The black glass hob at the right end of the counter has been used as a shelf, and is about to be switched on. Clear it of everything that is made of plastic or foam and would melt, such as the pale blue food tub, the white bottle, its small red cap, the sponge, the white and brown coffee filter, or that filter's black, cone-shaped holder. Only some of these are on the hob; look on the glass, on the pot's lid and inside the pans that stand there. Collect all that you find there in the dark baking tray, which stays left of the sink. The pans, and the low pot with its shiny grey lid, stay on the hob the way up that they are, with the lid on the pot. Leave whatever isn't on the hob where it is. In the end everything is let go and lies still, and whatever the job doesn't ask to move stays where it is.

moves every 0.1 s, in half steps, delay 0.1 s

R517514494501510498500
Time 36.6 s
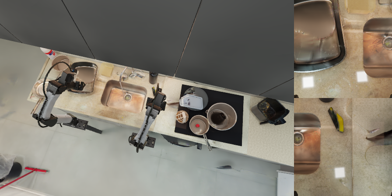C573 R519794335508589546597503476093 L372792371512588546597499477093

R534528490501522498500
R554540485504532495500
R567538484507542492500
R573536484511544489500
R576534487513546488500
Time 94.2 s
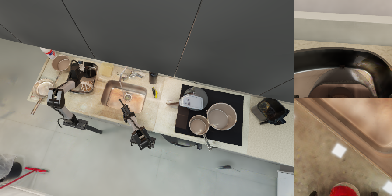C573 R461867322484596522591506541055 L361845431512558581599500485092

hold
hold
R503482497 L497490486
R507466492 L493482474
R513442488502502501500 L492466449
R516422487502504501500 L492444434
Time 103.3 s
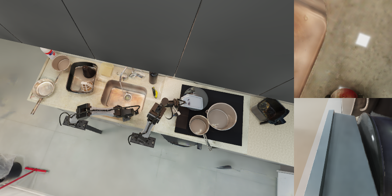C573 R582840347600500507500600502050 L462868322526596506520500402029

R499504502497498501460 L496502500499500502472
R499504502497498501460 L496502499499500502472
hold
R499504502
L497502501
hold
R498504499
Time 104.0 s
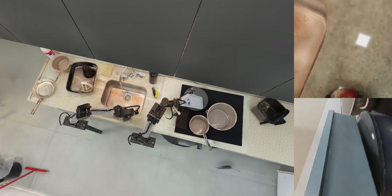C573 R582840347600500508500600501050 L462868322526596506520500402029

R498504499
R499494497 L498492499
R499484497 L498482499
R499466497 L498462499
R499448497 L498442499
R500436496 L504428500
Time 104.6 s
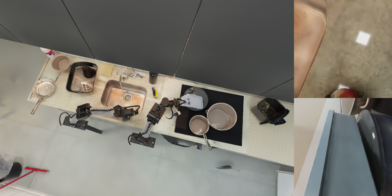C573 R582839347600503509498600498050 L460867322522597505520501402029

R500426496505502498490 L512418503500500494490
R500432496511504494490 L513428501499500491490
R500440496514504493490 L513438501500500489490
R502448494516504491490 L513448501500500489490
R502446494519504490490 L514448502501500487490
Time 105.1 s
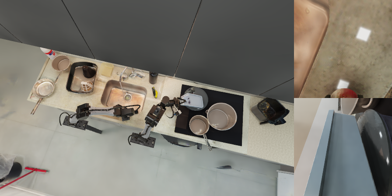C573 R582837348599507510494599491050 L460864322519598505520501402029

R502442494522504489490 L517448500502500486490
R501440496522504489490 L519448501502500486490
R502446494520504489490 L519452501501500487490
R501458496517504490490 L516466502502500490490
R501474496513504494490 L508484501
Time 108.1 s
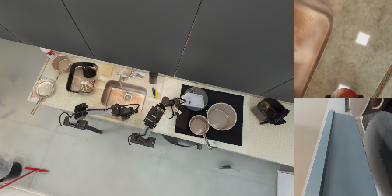C573 R580831346599502512498600496050 L460857322523597505520500402029

R447484509475472497490 L451404498
R449488510474472496490 L449402497499504497490
R449494510471472497490 L442412498
R448496507469472496490 L436420498499504504490
R443496507470470494490 L431418500
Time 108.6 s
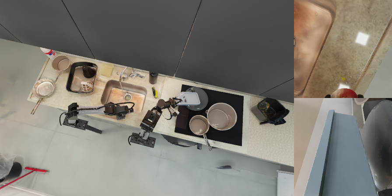C573 R570828347596504529501599483050 L452841321526596505519500402029

R441498507468468494490 L428414503
R449500508472472495490 L434426504499504502490
R445498508471470493490 L428434508
R441500508469468492490 L423440510500502506490
R431504507465464490490 L412444514498500506490
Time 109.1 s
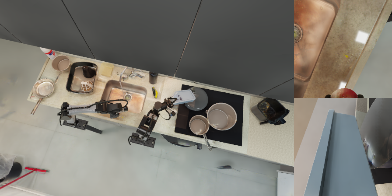C573 R560827348589507545508595470050 L442828322527596505518500402029

R431502507466462488490 L407444517499498504490
R430504508467462487490 L401454521499496504490
R431506507467462487490 L402460523499494504490
R430510508467462487490 L403472526499492504490
R431510507467462485490 L405478528499490504490
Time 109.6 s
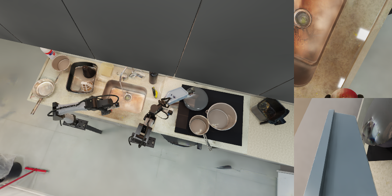C573 R547825349577510563522588458050 L426819327526596506523500403029

R431512507467462485490 L405486528499490502490
R429514506467460485490 L406490529499488502490
R426516507468458483490 L408492530497486501490
R424516506469458481490 L410492531497484501490
R421520505470456479490 L412494531497482501490
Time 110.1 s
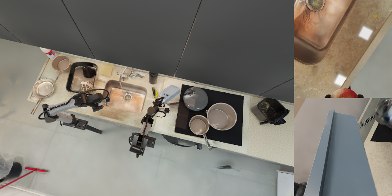C573 R534824350561514578540579454050 L409818335524597509534500406029

R417520503470454479490 L413494530497480501490
R416520501470452477490 L413494530498478499490
R416520501471452475490 L413496530498476499490
R414522500474450474490 L415496530497474501490
R413526497474450474490 L416496531497472501490
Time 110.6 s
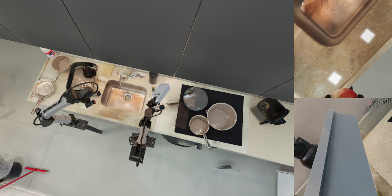C573 R519824351539520590562566458050 L393817344523596514552500415029

R413526495476450475490 L418498532497470501490
R412522495478450474490 L417500529497468501490
R412520493483448474490 L419500530497466501490
R412518493484448474490 L421500531497466501490
R413514491487448473490 L424502534498466499490
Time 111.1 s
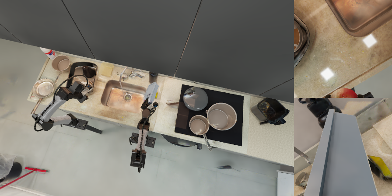C573 R504826350514527595581553473050 L377817353518596519573500431029

R413514491489448474490 L426506535498466499490
R414510489493446474490 L428510534498468499490
R414504489497446475490 L433514538501468498490
R413498487502446475490 L438520542501470498490
R411496486503444475490 L442528548501472498490
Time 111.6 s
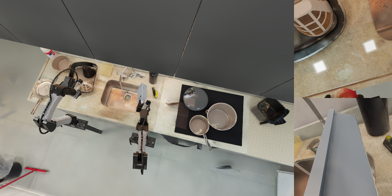C573 R489831347487534593591540497050 L361820361511597522589500454029

R413494487505444476490 L447536552501476496490
R415492485506444479490 L451540553503478497490
R413490487510444480490 L455546553505482498490
R413488487512444481490 L461548555505484498490
R413486487514442482490 L462552556505488498490
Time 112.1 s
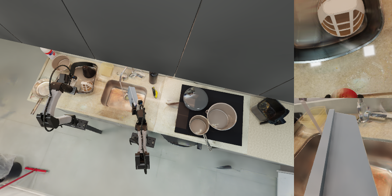C573 R473834343462539584591530528050 L350829370507597522596500471029

R414482489517442485490 L464554559506488496490
R414478489520442487490 L466558558508490497490
R412476488522442487490 L468558558508492497490
R411472490525442491490 L468558558509492499490
R413470491529442492490 L467558560509492499490
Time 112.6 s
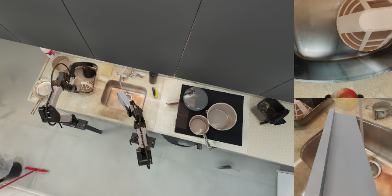C573 R458837340439542567579523557050 L342842379505598522598499480029

R417470492530444495490 L469556556509494499490
R419470491529446497490 L468552552507494499490
R429468493528452500490 L476542544507496499490
R438468494525458502490 L481532536507498499490
R447470494525462503490 L487528527507500499490
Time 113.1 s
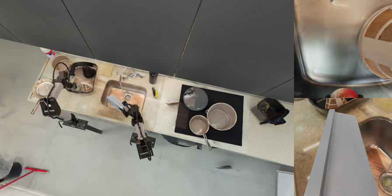C573 R446837338424541550560516578050 L337853388504597523599500485029

R449474493523466503490 L489528522505500498490
R451476493520466504490 L491530516
R451478493520466504490 L492532514
R451478493520466504490 L493534512
R452478491519468506490 L494534510
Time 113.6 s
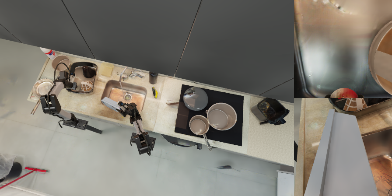C573 R438837336416539539546511588050 L335859390503597524599500485029

R464478492516474504490 L497524507
R466480493515476506490 L497520507
R470482494515478506490 L497518507
R466486493513478505490 L498522506
R473486493511480504490 L500518500
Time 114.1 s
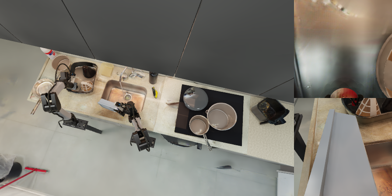C573 R434838335412537531536507593050 L334864392503597525599500485029

R474482496511482504490 L500516500
R474482496510480506490 L500516500
R471486493510480506490 L500520500
R473488491509482506490 L500518500
R480486492509484506490 L500512500
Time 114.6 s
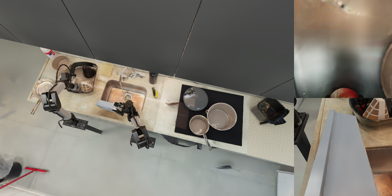C573 R430838335410536526529505596050 L334867391503597525599500485029

R484484496509488506490 L499506502
R488484497509490506490 L500504500501500498514
R488488497507492505490 L499504497501500498514
R488488497507492505490 L500504496499500497512
R490490498505492504490 L500504496
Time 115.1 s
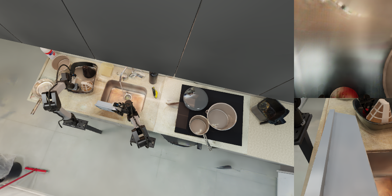C573 R429837335409534524526503596050 L334867392504597526599500485041

R494490498503494503490
R498494499
L501502498500500500514
L501502498500500500514
L500500500500500500507
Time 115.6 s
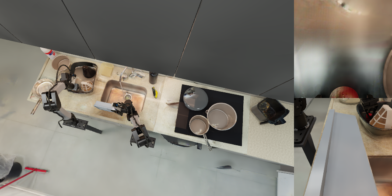C573 R428835334408532521523502597050 L334867392504597526599499485055

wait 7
L500484496
L499468491
L499440482
L498414478
L504390484504504500500
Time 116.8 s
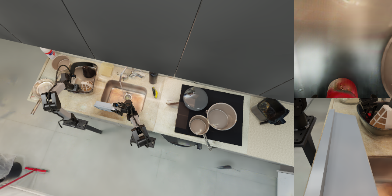C573 R428835334408532521523502597050 L334864389505597523599499485055

L512380487504510500500
L529376481503520497500
L547374474500528496500
L558370467500534494500
L567366467500538494500
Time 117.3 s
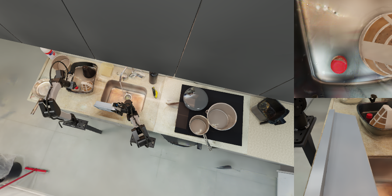C573 R428835334408532521523502597050 L338841388508596527597499475055

L567366462500540494500
L566368460499540493500
L568386454499542493507
L568404448499544493507
L575436437499548491519
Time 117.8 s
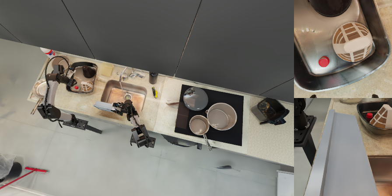C573 R428835334408532521523502597050 L350819386518595527588497452061

L578454434502552490515
L580466435504554489520
L579472437508556490512
L577482436509556488512
L575488431507554488506
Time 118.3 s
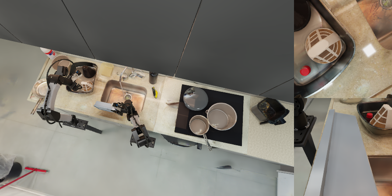C573 R428835334408532521523502597050 L364814376530593520567495426090

L573490430507554488500
L571488430507554488500
L570490429508556486500
L566492427508556486500
L561496428508554486500
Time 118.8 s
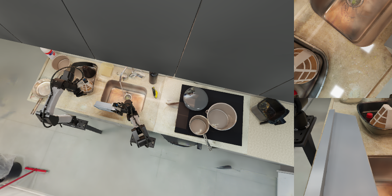C573 R428835334408532521523502597050 L378815364540591511537494407092

L559496429508552486500
L549494442508542486500
L540492454508534486500
L535492462507528488500
L532494463507526488500
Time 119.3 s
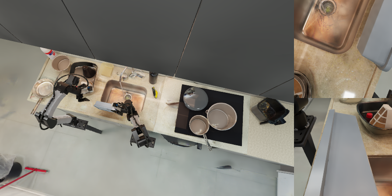C573 R428835334408532521523502597050 L386816354546589501512495401092

L532494463507526488500
L529492464507526488500
L529492464507526488500
L529492464505526487500
L522492472504520489500
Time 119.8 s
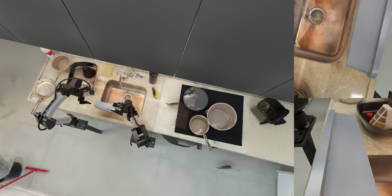C573 R428835334408532521523502597050 L391818348549587495496497400092

L521490474504518489500
L520490476504516491500
L519490473504518491500
L515490478504514491500
L515490478502512490500
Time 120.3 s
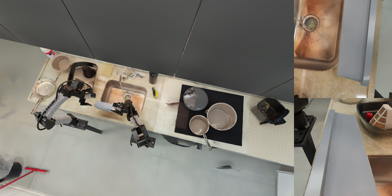C573 R428835334408532521523502597050 L393818346550586492487498401093

L516490476502514490500
L517490474502514490500
L516490476502514490500
L512490481501510492500
L509488484503508493500
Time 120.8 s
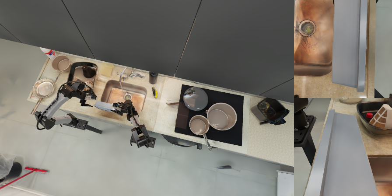C573 R428835334408532521523502597050 L395819343550586489481499402093

L507488488503506493500
L507488488501504492500
L504488489500504494500
L505488487500504494500
L504490489500502494500
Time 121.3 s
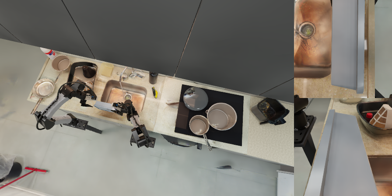C573 R428835334408532521523502597050 L396818343551585489480500402093

L503492493
L501498496
hold
hold
hold
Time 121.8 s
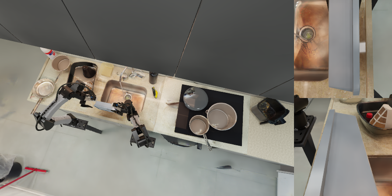C573 R428835334408532521523502597050 L396817342553584489479500402093

hold
L509516499
L516530498499500497500
L527546498497500497491
L533552503499500493491
L539546505499498491491
L540542507501498492500
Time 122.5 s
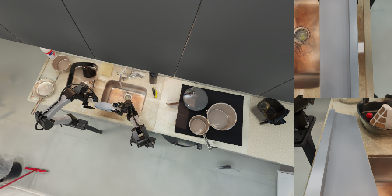C573 R428835334408532521523502597050 L399826339553583485477498403083

L539536509500498494494
L536532508502496494500
L527522509
L522518509
L520514510
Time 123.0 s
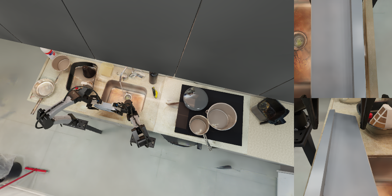C573 R428835334408532521523502597050 L405832338556582485477498403077

L518518509
L514518508
L512518509501496503495
L512518509501496503495
L510520508
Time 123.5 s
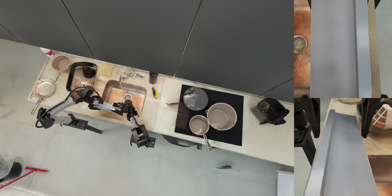C573 R428835334408532521523502597050 L408835338557581485477498403073

L507516509503496503491
L504512510503496503491
L502508512504496501460
L500508511503496503460
L499508508501498503460
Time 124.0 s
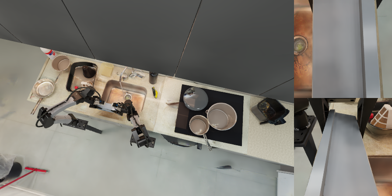C573 R428835334408532521523502597050 L409836338557581485477499403051

L497508507500498504460
L497508507501498503460
L498508506
L499504504
L499504504
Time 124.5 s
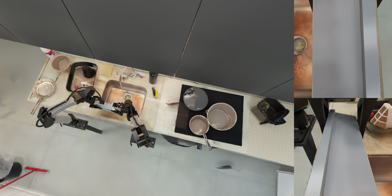C573 R428836334408533521523503597050 L409837339557581485477499403051

L499504504
L499504504
L499502504
R497496501 L497502501
R498496499
R499496502
R499496502
R499496502
hold
R499496502
hold
R500496500502500501517
R500496500502500501517
R499496502502500501533
R501506496496500499519 L505490498
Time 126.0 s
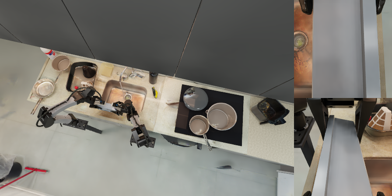C573 R428834335408531523524499597074 L407839339554583487479499402051

R503512493493500497510 L512486498500502494490
R503512493493500497500 L512486498499502493490
R513510490493500495500 L497484501500504496490
R524506488493498495500 L483480506500504496490
R529500486496496494500 L463476511500502496490
